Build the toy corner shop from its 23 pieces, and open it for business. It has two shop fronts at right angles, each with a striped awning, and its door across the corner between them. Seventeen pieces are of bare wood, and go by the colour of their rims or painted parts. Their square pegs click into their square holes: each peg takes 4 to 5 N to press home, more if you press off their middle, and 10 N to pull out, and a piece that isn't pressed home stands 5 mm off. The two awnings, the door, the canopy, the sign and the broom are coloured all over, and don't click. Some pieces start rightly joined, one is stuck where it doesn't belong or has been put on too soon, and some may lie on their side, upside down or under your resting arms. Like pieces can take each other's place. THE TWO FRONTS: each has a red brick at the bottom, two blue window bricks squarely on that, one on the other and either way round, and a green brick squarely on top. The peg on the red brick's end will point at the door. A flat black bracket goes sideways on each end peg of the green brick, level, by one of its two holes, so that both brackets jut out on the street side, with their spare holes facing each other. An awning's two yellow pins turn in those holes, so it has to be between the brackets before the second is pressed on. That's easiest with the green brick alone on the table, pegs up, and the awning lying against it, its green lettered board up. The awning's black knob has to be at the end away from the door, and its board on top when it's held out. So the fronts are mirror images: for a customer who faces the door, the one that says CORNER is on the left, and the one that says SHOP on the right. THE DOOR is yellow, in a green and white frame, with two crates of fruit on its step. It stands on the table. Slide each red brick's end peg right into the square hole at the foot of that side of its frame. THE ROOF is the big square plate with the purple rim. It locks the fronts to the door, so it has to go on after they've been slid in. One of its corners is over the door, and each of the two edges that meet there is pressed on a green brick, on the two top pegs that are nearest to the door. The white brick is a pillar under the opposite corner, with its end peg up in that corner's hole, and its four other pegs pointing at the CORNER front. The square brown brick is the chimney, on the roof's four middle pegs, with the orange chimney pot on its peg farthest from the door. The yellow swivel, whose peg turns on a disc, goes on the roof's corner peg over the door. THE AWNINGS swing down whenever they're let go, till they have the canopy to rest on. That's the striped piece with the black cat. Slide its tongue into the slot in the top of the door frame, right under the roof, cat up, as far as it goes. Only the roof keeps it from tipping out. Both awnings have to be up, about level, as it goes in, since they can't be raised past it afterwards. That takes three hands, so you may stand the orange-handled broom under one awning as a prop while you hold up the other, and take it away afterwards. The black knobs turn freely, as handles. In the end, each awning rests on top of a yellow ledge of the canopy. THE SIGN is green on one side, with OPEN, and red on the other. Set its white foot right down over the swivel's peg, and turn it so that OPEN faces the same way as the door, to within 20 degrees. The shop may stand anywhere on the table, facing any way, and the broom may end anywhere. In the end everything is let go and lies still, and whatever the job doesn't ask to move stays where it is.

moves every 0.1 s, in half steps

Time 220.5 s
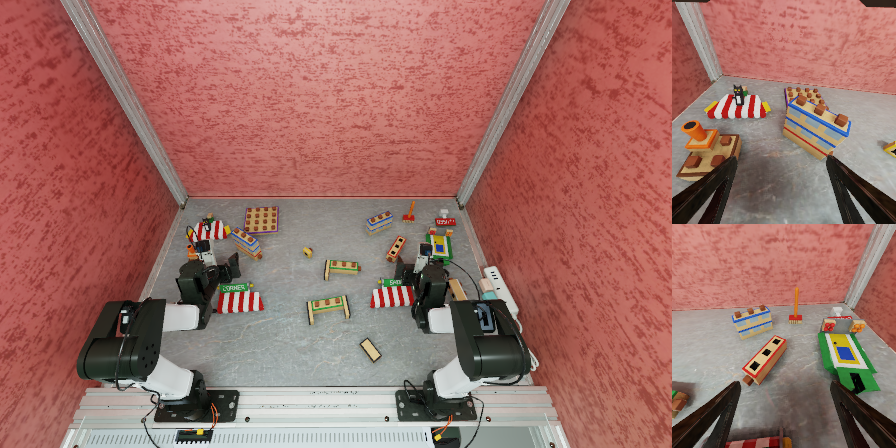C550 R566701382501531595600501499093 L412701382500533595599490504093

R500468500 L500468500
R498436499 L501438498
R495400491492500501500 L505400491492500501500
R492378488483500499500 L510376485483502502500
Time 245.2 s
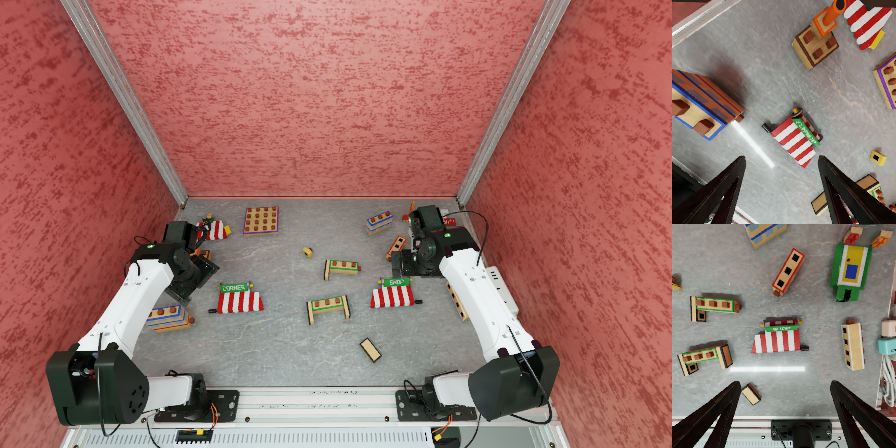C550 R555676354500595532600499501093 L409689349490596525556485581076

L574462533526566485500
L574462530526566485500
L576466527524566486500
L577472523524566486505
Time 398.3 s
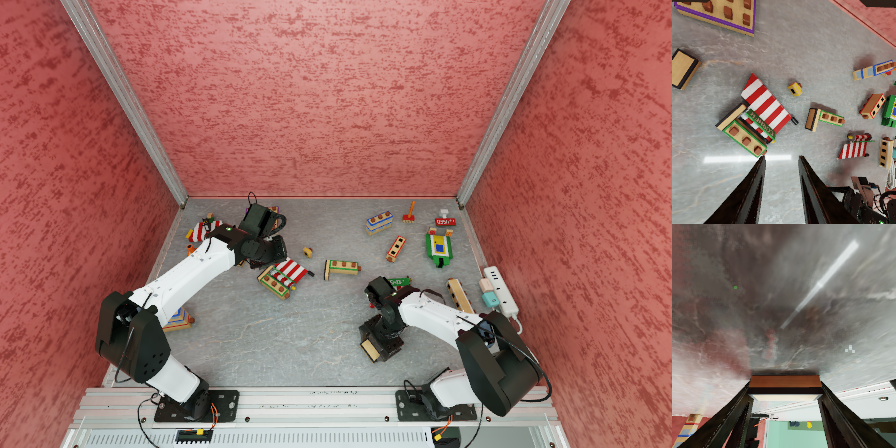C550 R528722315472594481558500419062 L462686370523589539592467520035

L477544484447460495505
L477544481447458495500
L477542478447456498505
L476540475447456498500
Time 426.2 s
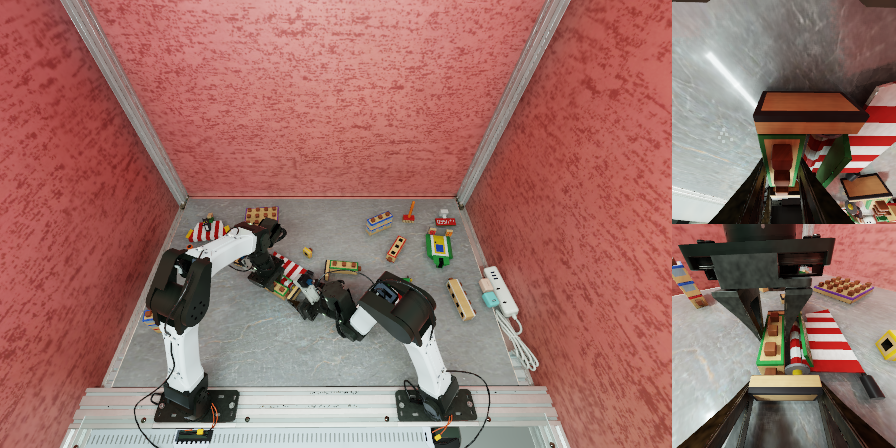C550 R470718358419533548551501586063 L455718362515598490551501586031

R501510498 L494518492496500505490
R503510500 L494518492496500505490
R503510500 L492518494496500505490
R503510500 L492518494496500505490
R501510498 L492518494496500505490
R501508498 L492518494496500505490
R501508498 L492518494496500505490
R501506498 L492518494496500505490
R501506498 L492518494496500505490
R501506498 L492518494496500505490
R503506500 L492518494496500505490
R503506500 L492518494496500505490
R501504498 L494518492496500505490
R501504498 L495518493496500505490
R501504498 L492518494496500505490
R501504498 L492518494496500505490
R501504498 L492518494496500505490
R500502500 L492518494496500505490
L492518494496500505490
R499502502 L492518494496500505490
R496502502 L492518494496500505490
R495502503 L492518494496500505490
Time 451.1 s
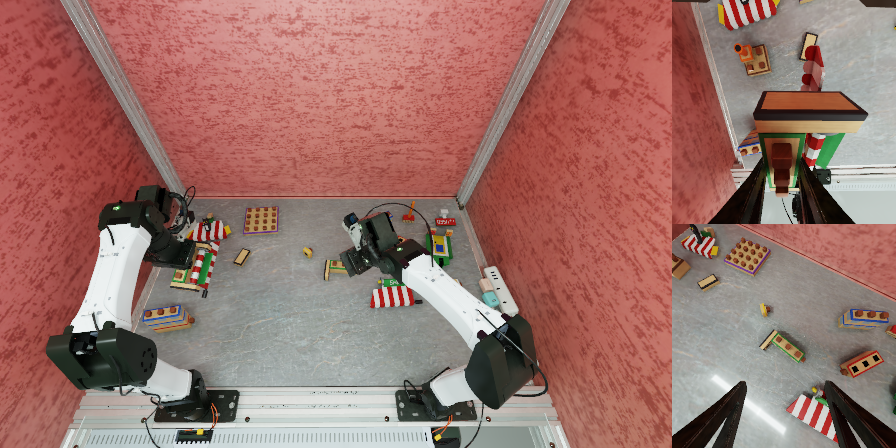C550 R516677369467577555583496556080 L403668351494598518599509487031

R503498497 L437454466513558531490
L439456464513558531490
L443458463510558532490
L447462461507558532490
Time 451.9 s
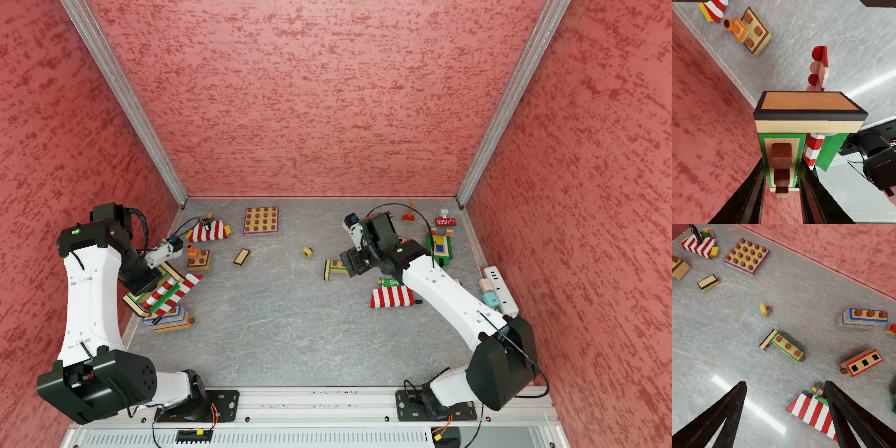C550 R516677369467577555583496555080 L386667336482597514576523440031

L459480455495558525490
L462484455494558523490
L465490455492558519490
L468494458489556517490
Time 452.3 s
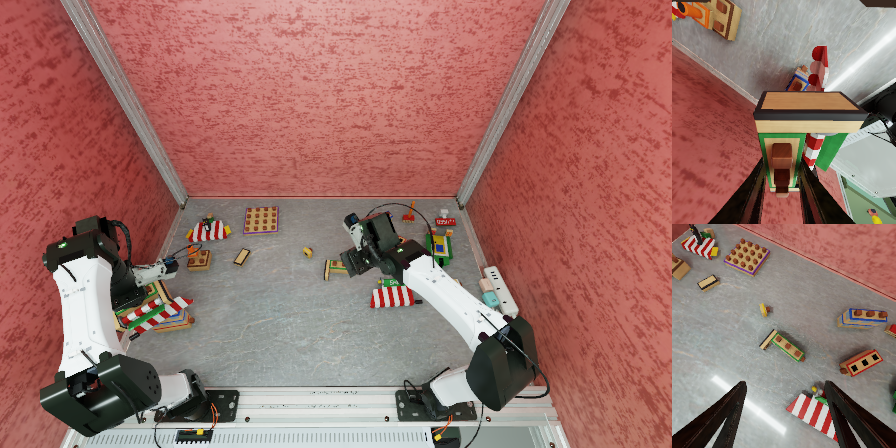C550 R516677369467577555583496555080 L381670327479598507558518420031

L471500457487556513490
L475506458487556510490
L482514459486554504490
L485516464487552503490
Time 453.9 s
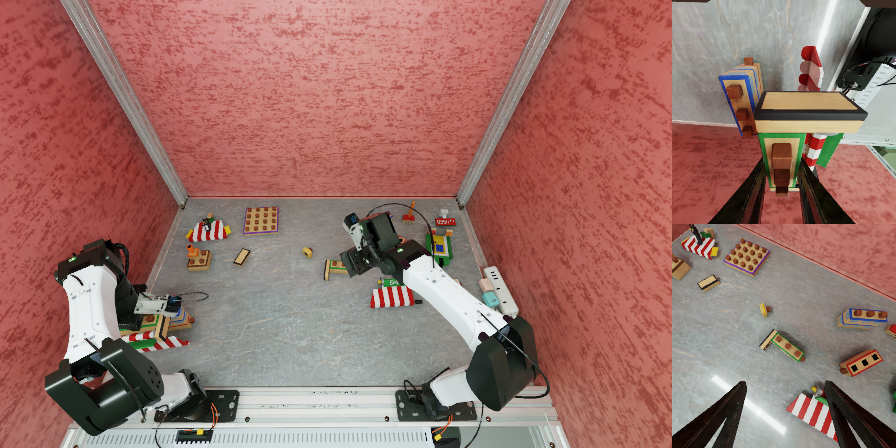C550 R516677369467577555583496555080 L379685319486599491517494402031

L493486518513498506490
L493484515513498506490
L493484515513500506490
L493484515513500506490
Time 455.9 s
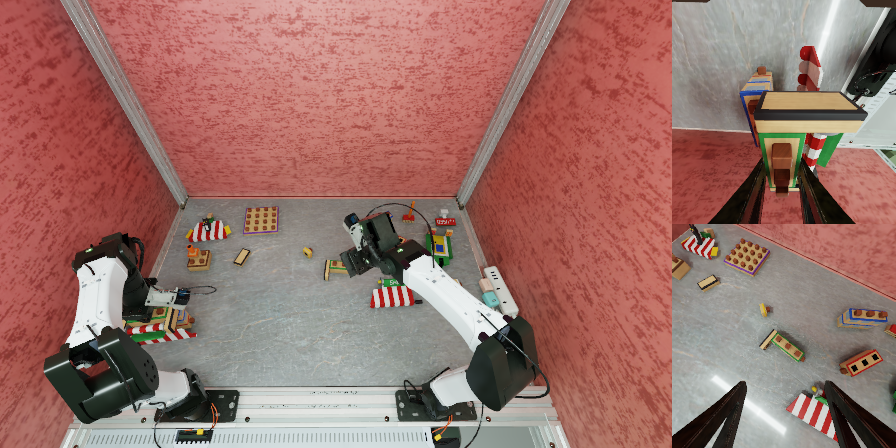C550 R516677369467577555583496555080 L381688326486599491516494402031

L499490538515496504490
L501490540515498504490
L498486537515498504490
L496490533515498504490
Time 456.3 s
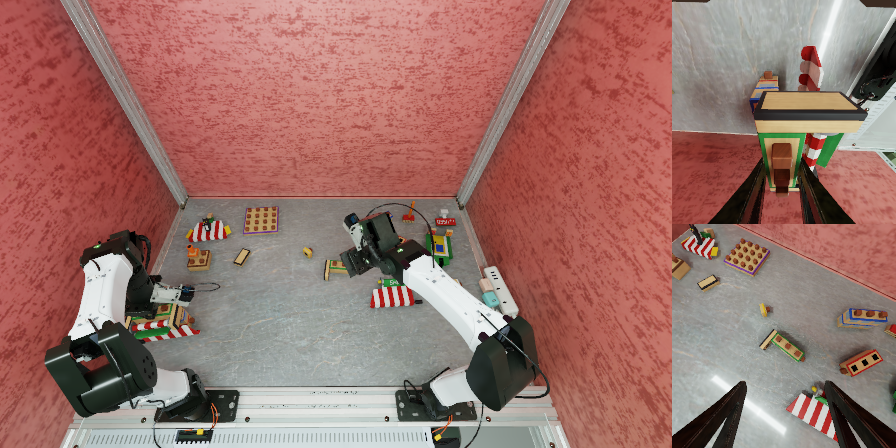C550 R516677369467577555583496555080 L383690329486599491517494402031

L494492529513498503490
L495490527513498503490
L495494522513498503490
L496498520513498503490
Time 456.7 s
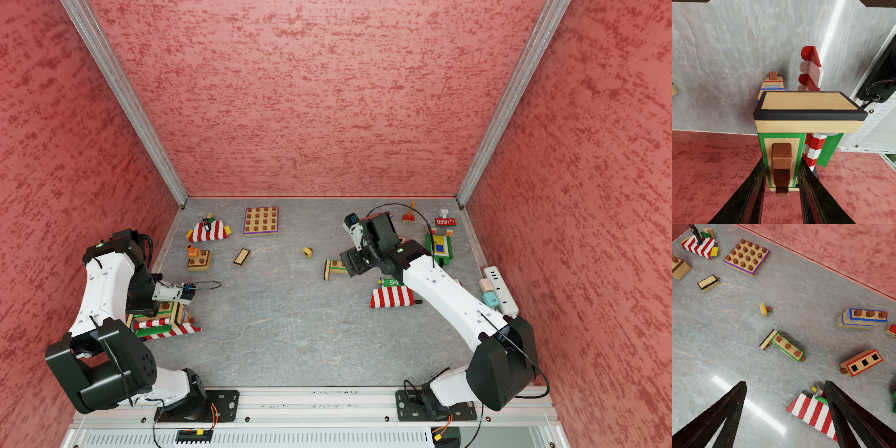C550 R516677369467577555583496555080 L382690330485599492517495402031

L496496517512498502490
L496494515512500502490
L497492513509500502490
L497492513509500502490
L497492513510500501490
L497492513512500502490
L497492513510500503490
L497492513509500502490
L497492513510500503490
L497492513510500501490
L497492513510500501490
L497492513510500501490
L497492513512500502490
L497492513512500502490
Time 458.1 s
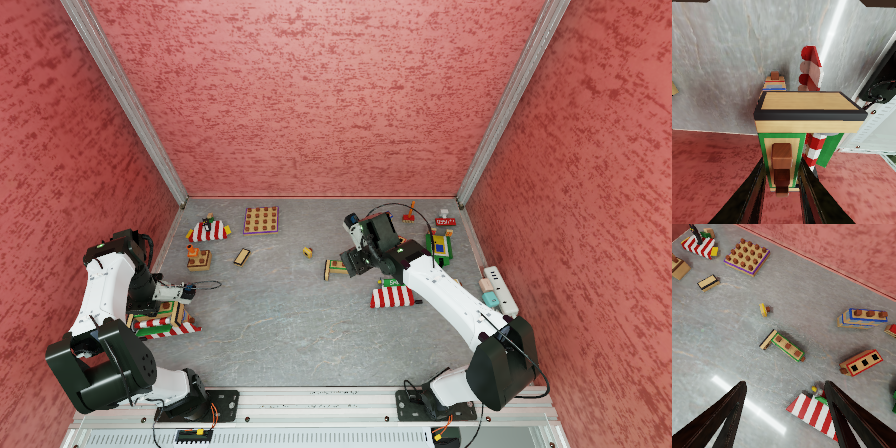C550 R516677369467577555583496555080 L382691331485599493518496402031

L498492514509500502490
L498492512509500502490
L498492512509500502490
L498492512509500502490
L498492512509500502490
L498492512509500502490
L497492510509500502490
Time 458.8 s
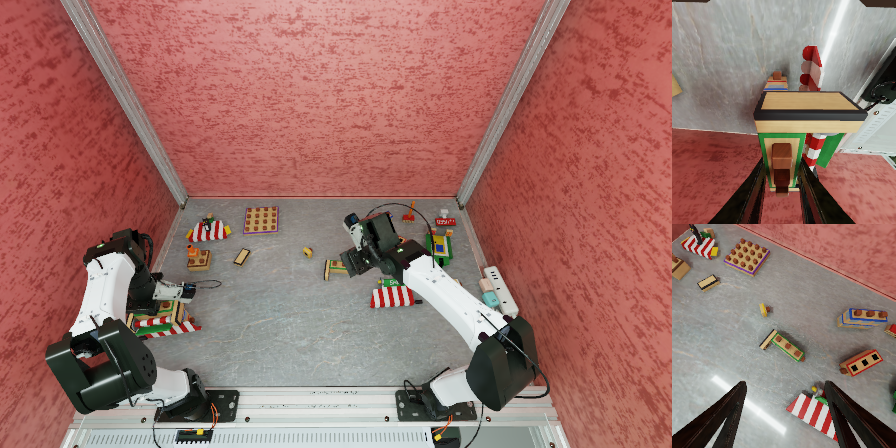C550 R516677369467577555583496555080 L382691331484599494518497402031

L498492509507500501490
L499494504
L500494500
L501494498
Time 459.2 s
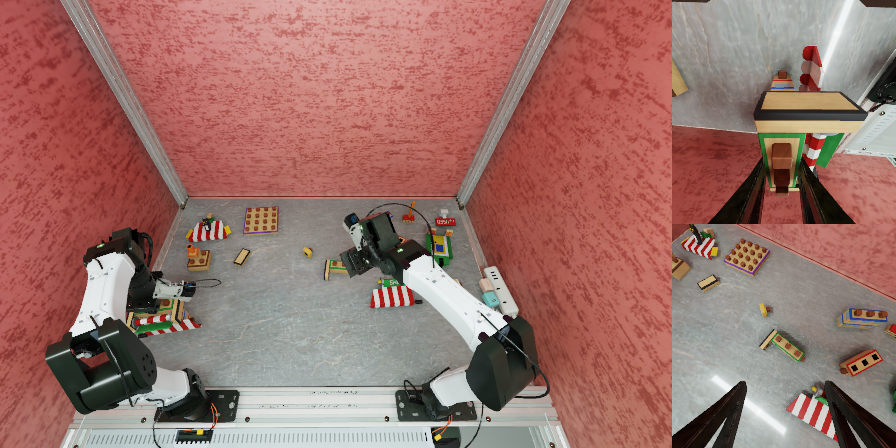C550 R516677369467577555583496555080 L381691333484599496518499402031

L503494497
L503494497
L503494497
L503494497
L503494497
L503494497
L503494497
L503494497
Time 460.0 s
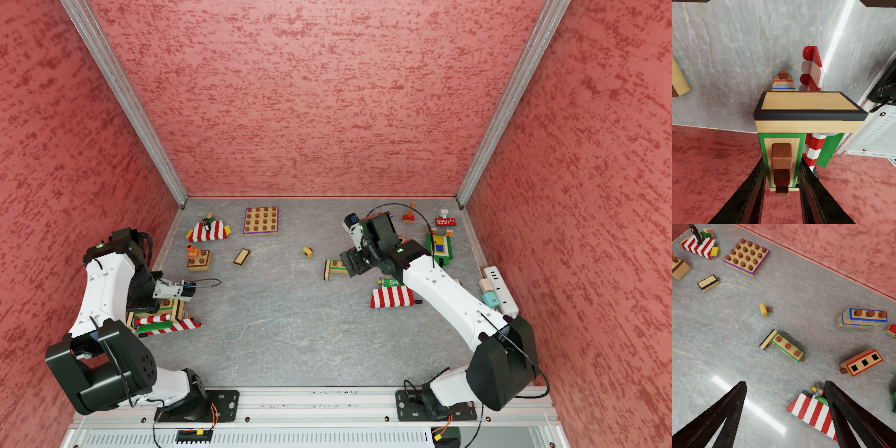C550 R516677369467577555583496555080 L382690333484599497518500402031

L503496497
L501498496
L501498496
hold
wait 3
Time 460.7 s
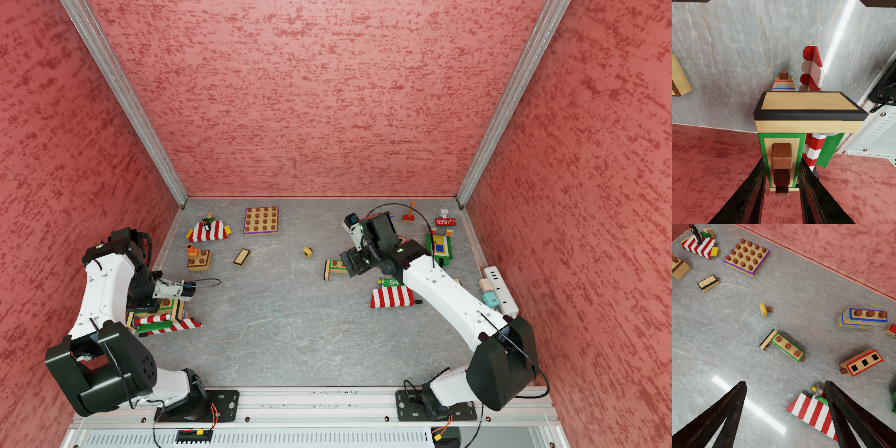C550 R516677369467577555583496555080 L382690333484599498518501402031

hold
hold
hold
hold
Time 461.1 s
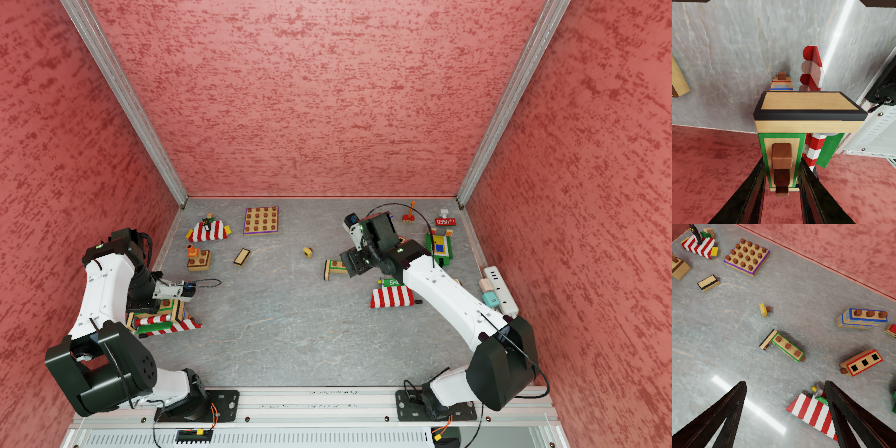C550 R516677369467577555583496555080 L382690332484599497517500402031

hold
hold
hold
hold
hold
hold
hold
hold
hold
hold
hold
hold
hold
hold
hold
hold
hold
hold
hold
hold
L497500500
hold
hold
L498502499500498500490
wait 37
L499500502
hold
L497500500
hold
hold
hold
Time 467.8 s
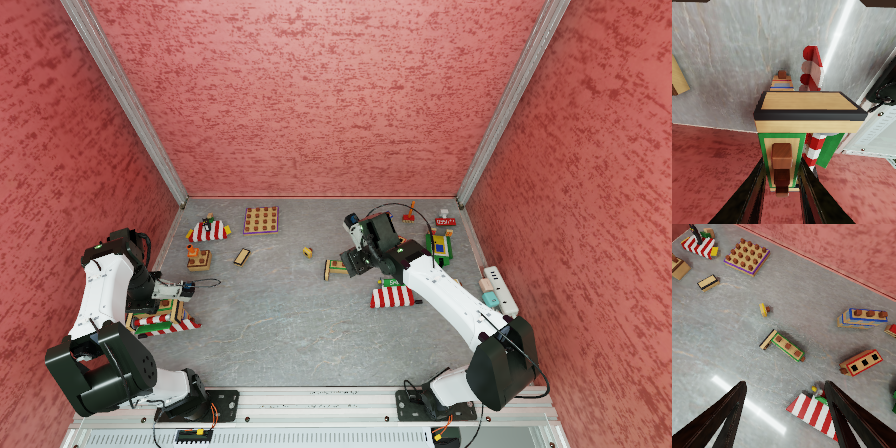C550 R516677369467577555583496555080 L382690332484599497518500402031

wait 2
L499502502
L499504502
L499504502
L500506500
L500506500
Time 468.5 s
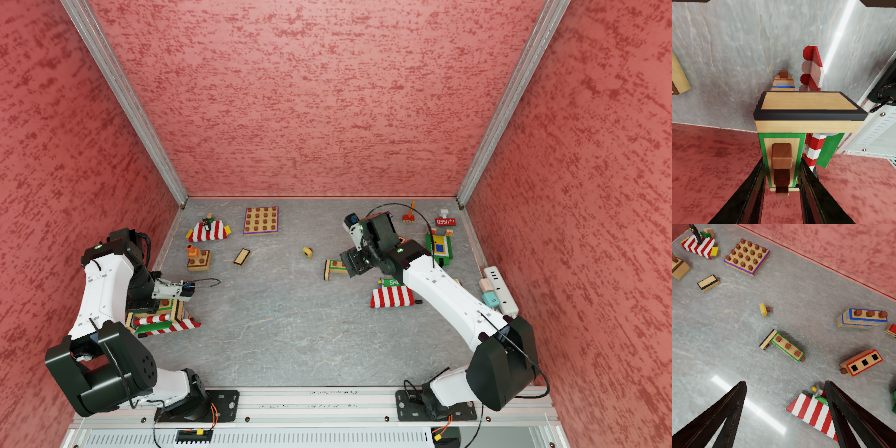C550 R516677369467577555583496555080 L381690332484599498518501402031

L501506498
L500504500
L501504498
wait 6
L500504500
L500506500498500499490
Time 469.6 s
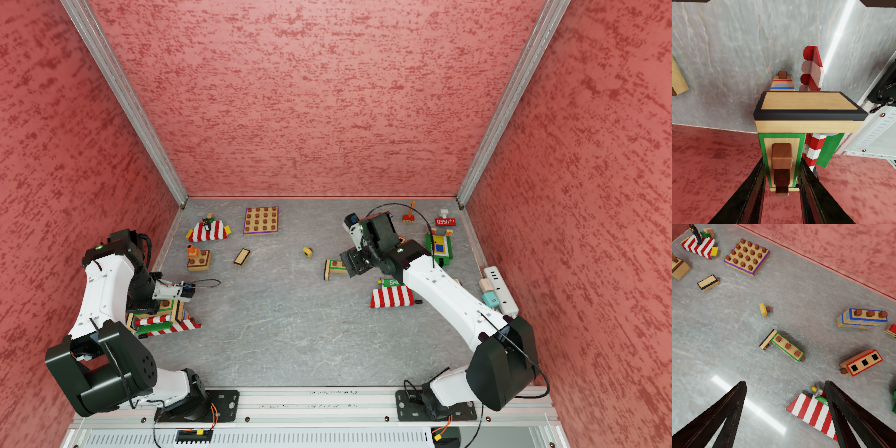C550 R516677369467577555583496555080 L382691332484599497518500402031

L500506500
L500504500
L500506500
L500506500
L500508503
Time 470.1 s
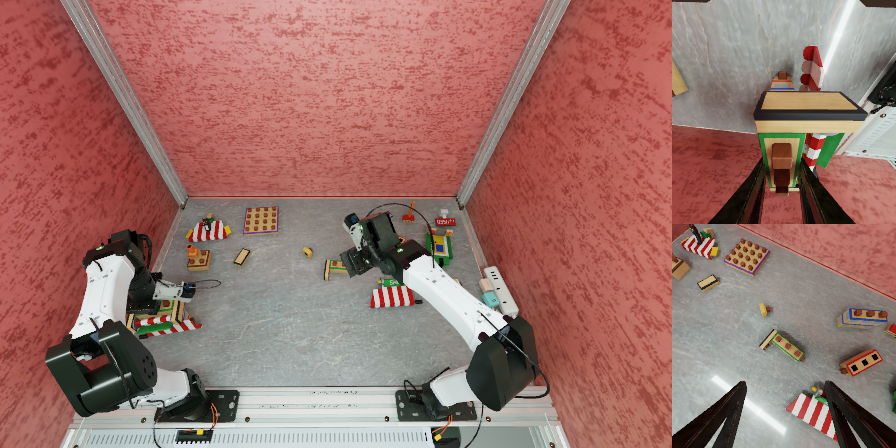C550 R516677369467577555583496555080 L382691332484599497518500402031

L499508502
L499510502
L502510501
L499508502
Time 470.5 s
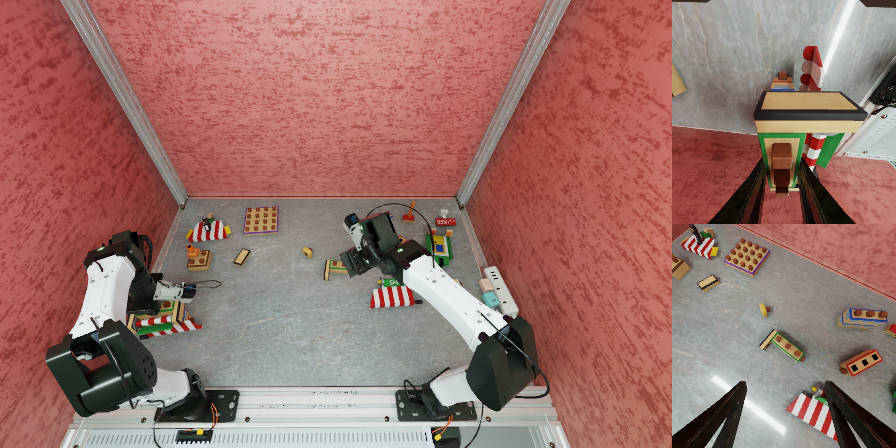C550 R516677369467577555583496555080 L382692332484599497518500402031

L500506500
L499504502
L499504502
L500504500
L500504500
L499504502
L499504502
L500504500
L499504502
L499504502
L500504500
L499504502
L505518497495500496490
L510530491491500492490
L517540483486500488490
L524548478484500484490
L529554472480500481490
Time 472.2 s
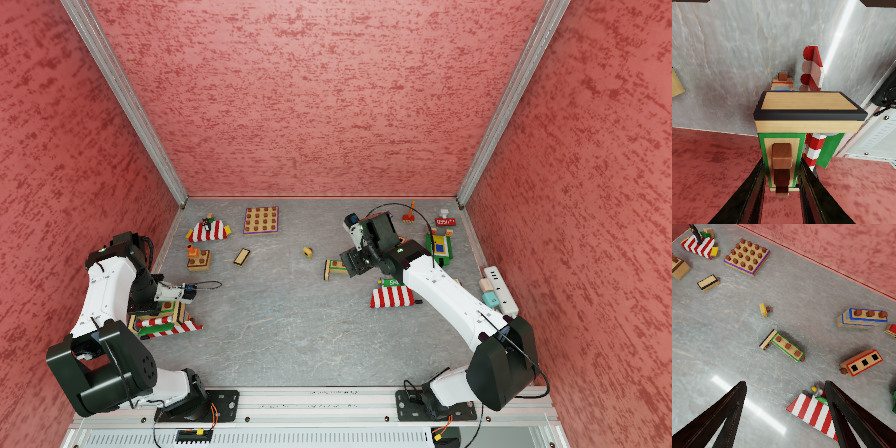C550 R516677369467577555583496555080 L382694332484599497518500402031

L534558466475500477490
L533554467475500477490
L533554467475500477490
L533552467477500478490
L533552467477500478490
L524538478483500483490
L513524487488500490490
L507512495494500495490
L499498502500500500490
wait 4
L499500502500500500514
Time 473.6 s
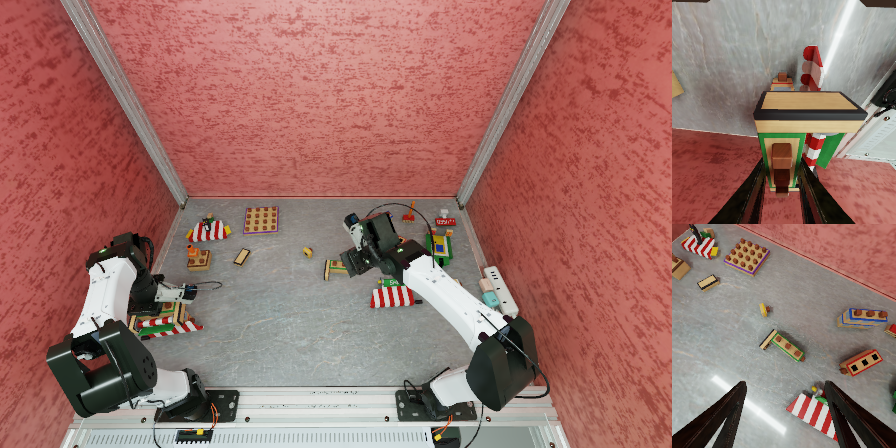C550 R516677369467577555583496555080 L382694332484599497518500402032

L499500502500500500510
L499500502500500500507
hold
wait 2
R495504509498492493500 L503470503
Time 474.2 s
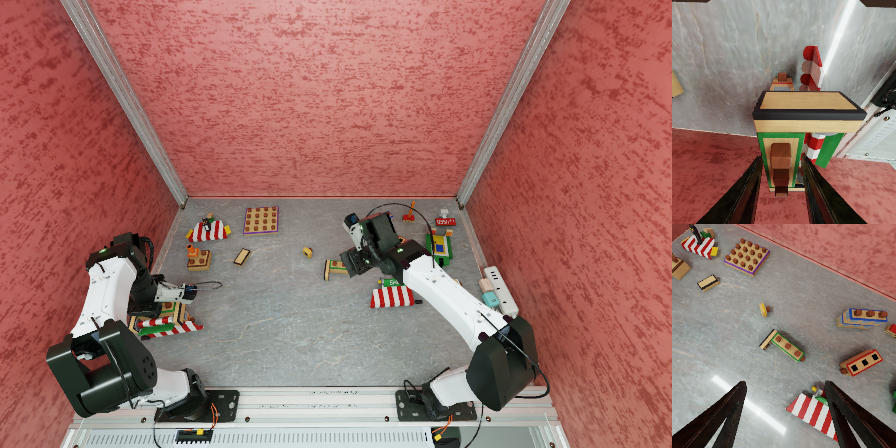C550 R516677369467577555583496555080 L382693332484599498518500402041

R492508516494484485500 L507440504
R490508518494484485500 L509444502
R488514524491476480494 L512458495500486497500
R488520524488468474494 L516474487501474496500
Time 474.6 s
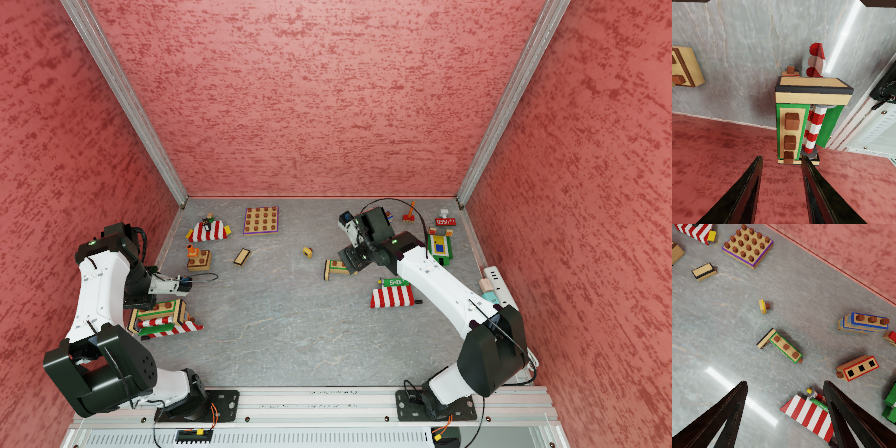C550 R515678372469581550578491562077 L381685334483599501521504402041

R483526530485460472494 L515476492507462495500
R483536527482456469500 L511478499514454496500
R485544518479454469495 L511482499517450496500
R487548513477452471500 L510482501521448494500
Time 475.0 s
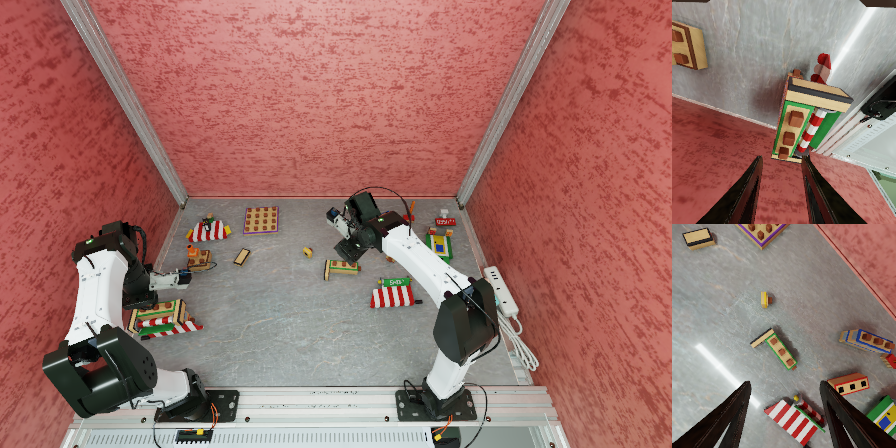C550 R511682379473588539564485576070 L381683334483599501540508409041

R490550509476450472495 L510478503524448494500
R492554506475448474500 L507478504525446495500
R492558504474446475500 L505480507525446495500
R493562499471446479500 L504480508526446493500
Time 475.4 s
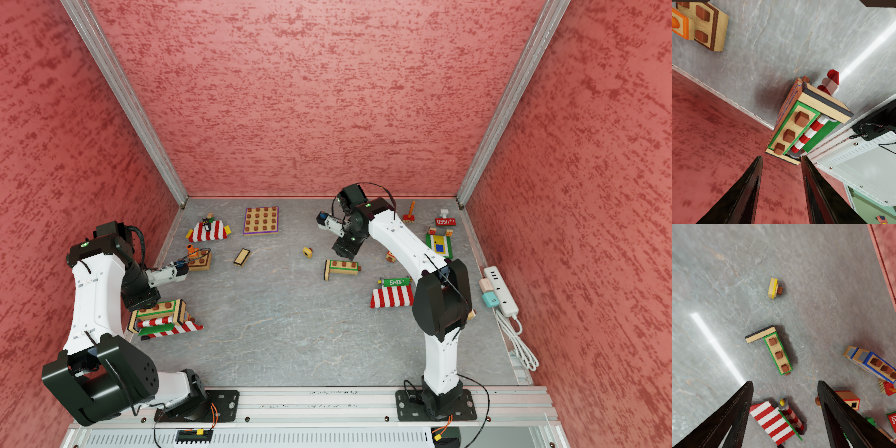C550 R509689383478594526543486589067 L382681333484598506560515422041

R495570496470446480500 L501482511526446493500
R498574493469446484500 L503482513526444493500
R499580486469452487500 L503482513528446492500
R500578482472458490500 L503482513526450493500
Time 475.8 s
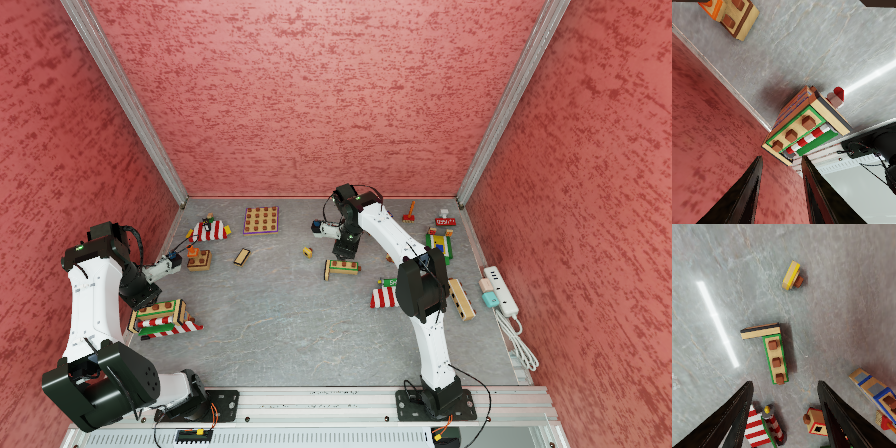C550 R508699386482598511520493598067 L382679334484598511578519441041

R499562479477468494500 L502486510524460494500
R495550481484480497500 L502488510521460494500
R494542485487488500500 L502490510521462494500
R493540486490492502500 L502492510519464493500
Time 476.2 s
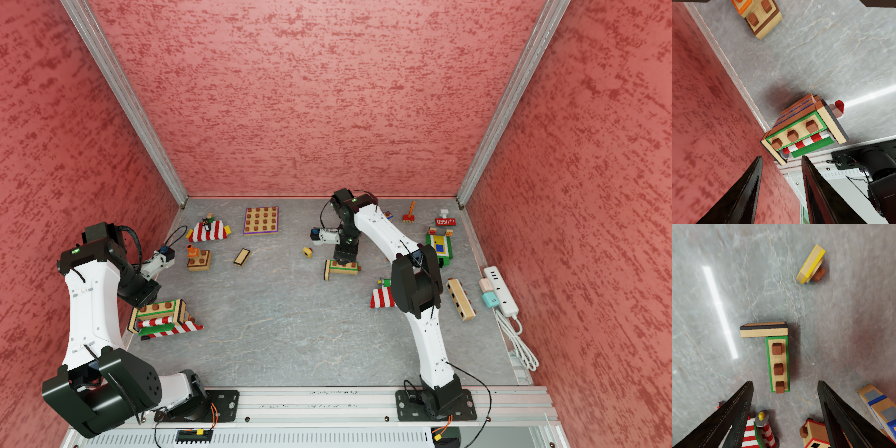C550 R508704385484598506511496599067 L382678334484597516588522457041

R494540485489494501500 L502490510522460492500
R496536483487496500500 L499488510526456491500
R496526486489496501500 L499488510527452489500
R496526486489496501500 L501488511527450489500
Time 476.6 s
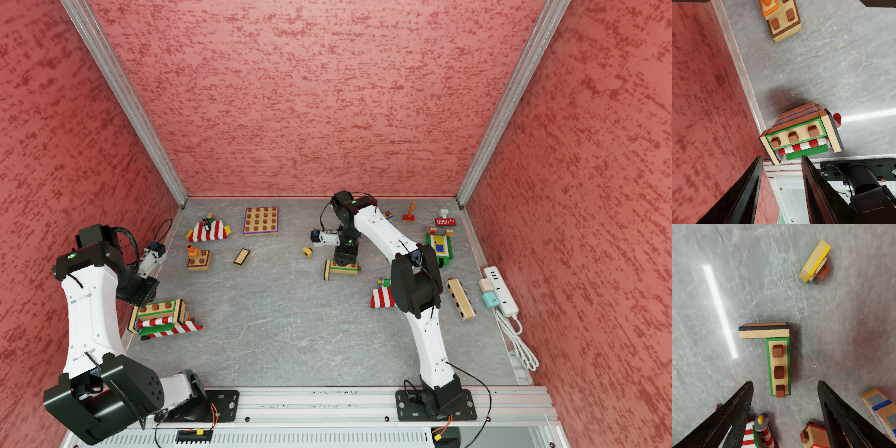C550 R508706385484599505511497599067 L382676334483596521595521478041

R496526486489496501500 L501490514525454489500
R496526486489496501500 L501494514525458489500
R496526486489496501500 L501502511519468493500
R496526486489498501500 L499508510515478494500
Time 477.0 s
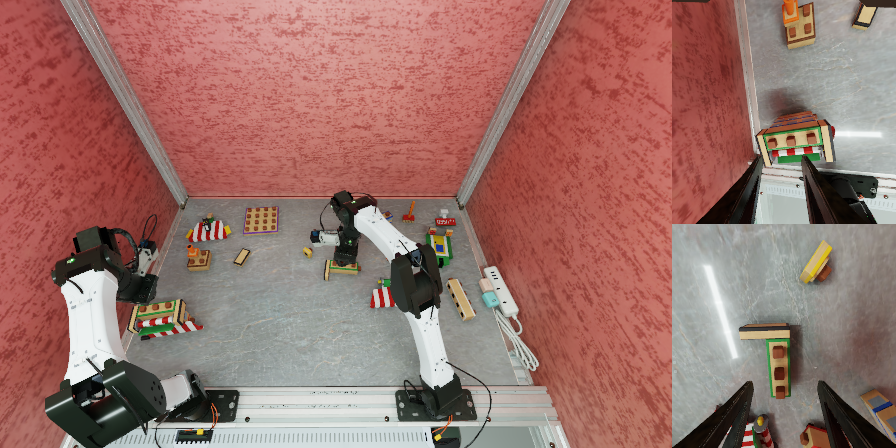C550 R508707385483598504510498599067 L382676335483595525598518496041

R497524487490498499500 L499510510513486497500
R498514490493498499500 L498508512511490499500
R498508493 L499504510511492499500
R499506494 L498498512510494501500
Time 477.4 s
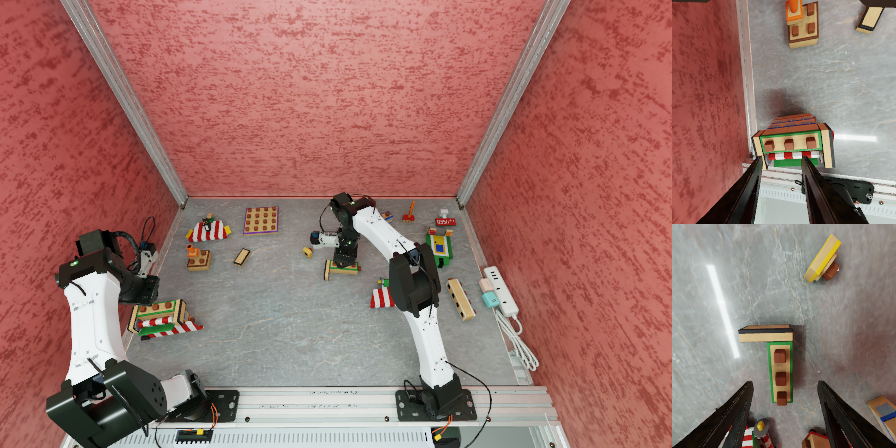C550 R508708384483599502509499600067 L382679335484595525599517501041

R499506494 L499496510510496501500
R499506494 L498494509509496502500
R499504494 L499496507509496502500
R499504494 L499496507507496501500
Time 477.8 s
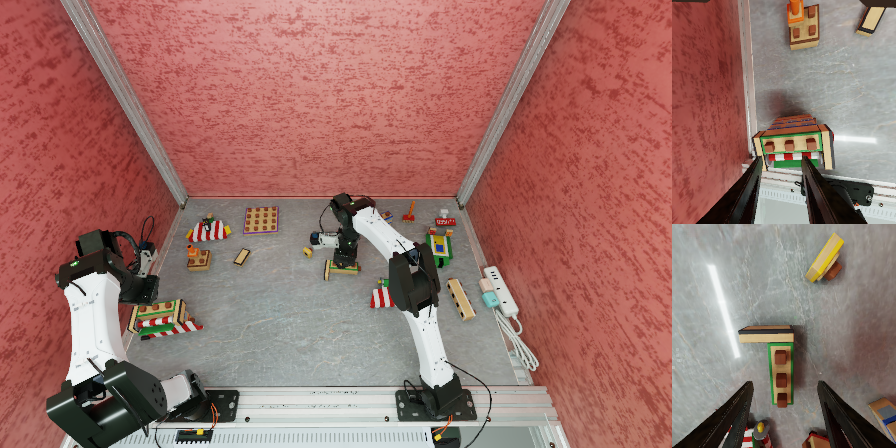C550 R507709384483599502509500600067 L382678335483595526599517501041

R501500496 L499496507507498501500
R501498496 L499496507507498501500
R501498496 L499496507507498501500
R501498496 L499496507507498501500
R501498496 L499496507507498501500
R501498496 L499496507507498501500
R501498496 L499496507507498501500
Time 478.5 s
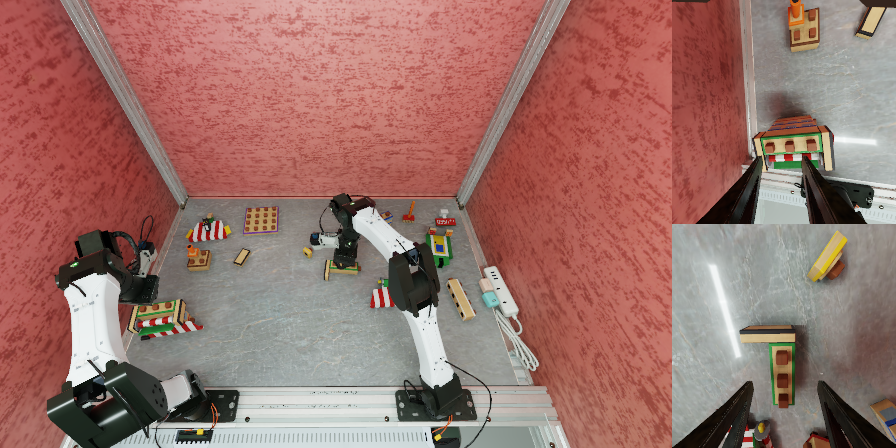C550 R507709384483599501509501600067 L382678335483595527599517502041

L501496506
hold
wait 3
R494514498
R490528497
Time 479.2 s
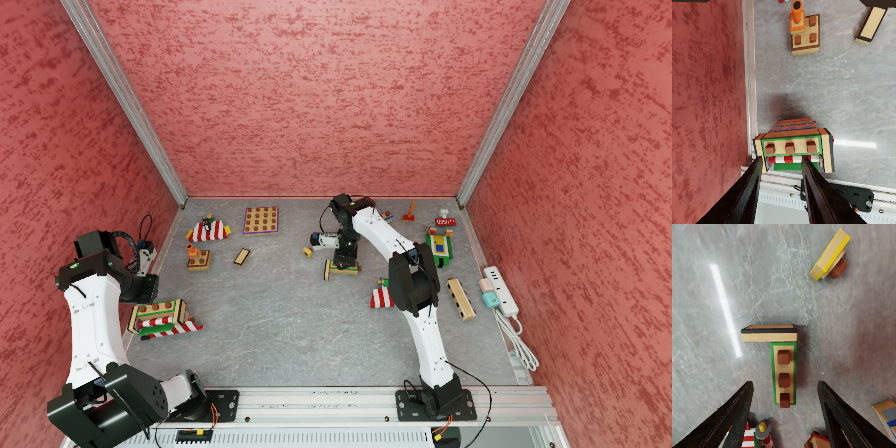C550 R508709383483599500509501600067 L382678336483594529598517503041

R490530497
R489536494
R488536498
R490532499
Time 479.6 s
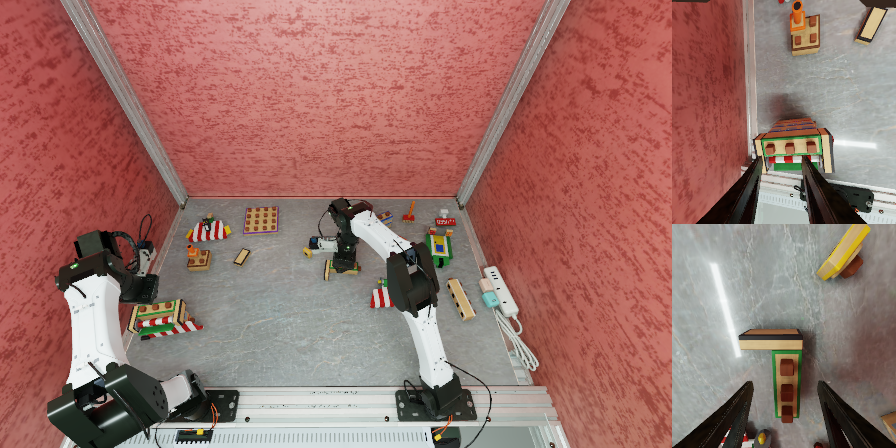C550 R507713382483599500508501600067 L382678336483594529598517503041

R492530501
R492528501
R493530499
R494526498
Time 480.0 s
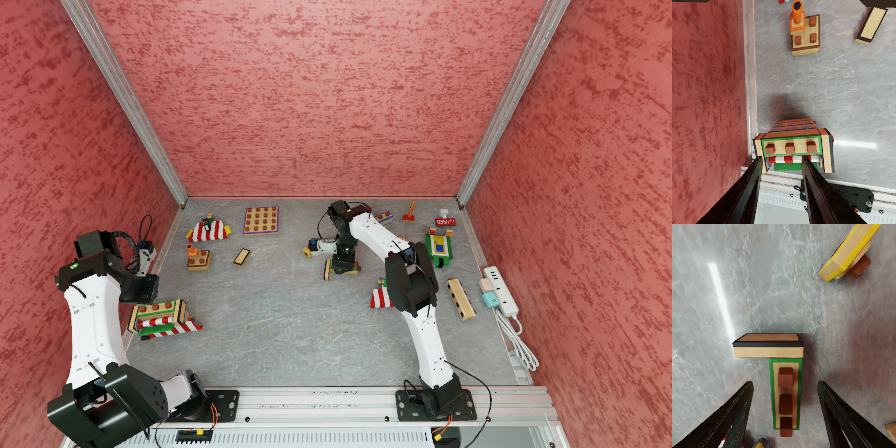C550 R506716383483599501508501600067 L382678336483594529598517503041

R494526498
R494528498
R494530498
R495526496
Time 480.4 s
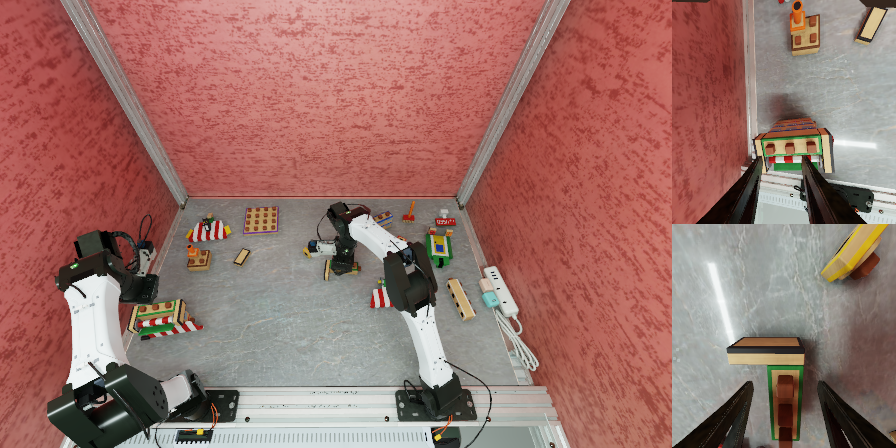C550 R505718383483599501507501600067 L382678336483594529598517503041

R497520497
R497514497
R497512497
R497512497
R497512497
R497514497
R497512497
R498512496
R498512496
R498512496
R498512496
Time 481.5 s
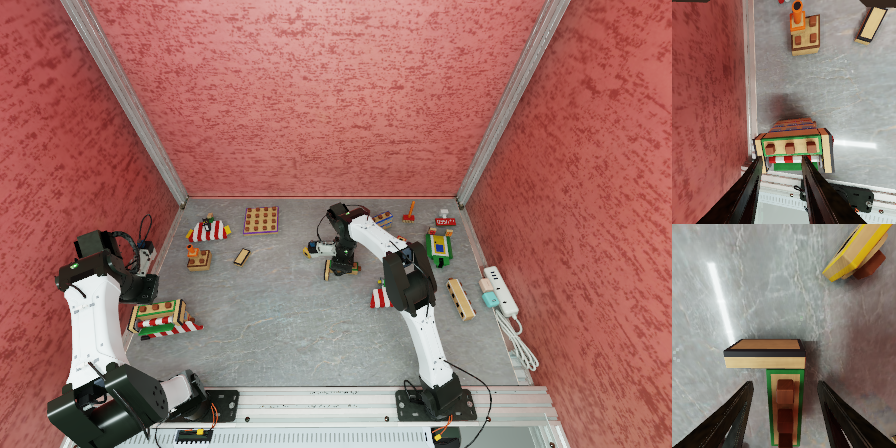C550 R505719383483599501507501600067 L382678336483594529598517503041

R498512496
R498510496
R498506499
hold
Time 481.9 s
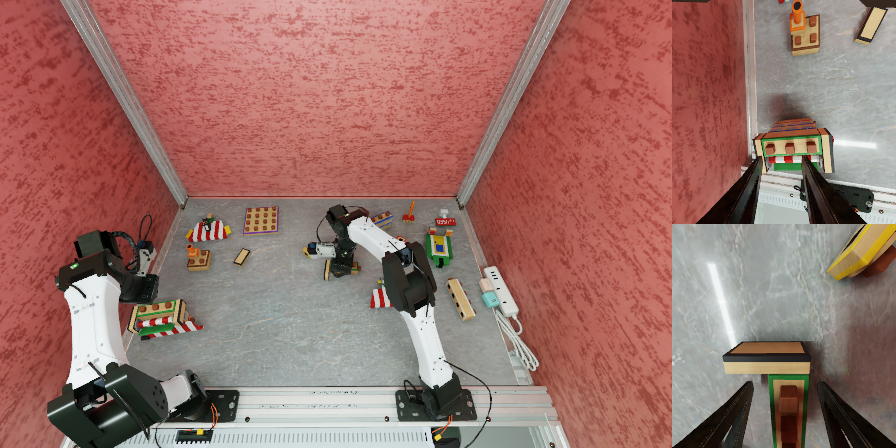C550 R505720382483599500508501600067 L382678336483594529598517503041

hold
hold
hold
R502502501499500502460
